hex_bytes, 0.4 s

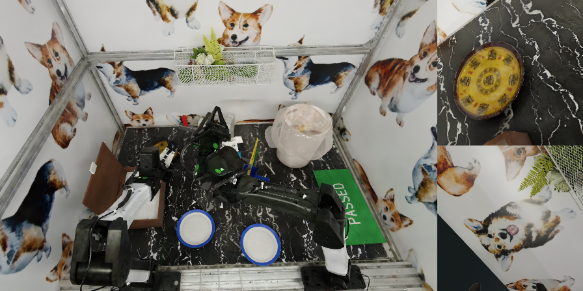R -20 439 477, 9 -21 97, -61 76 22, 35. L -224 740 525, 3 60 80, 84 42 -34, 28. Camera 894, -1 77 63, 100 1 0

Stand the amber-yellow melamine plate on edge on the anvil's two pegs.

8038058028008008009E073291E98EA12705A2BB47
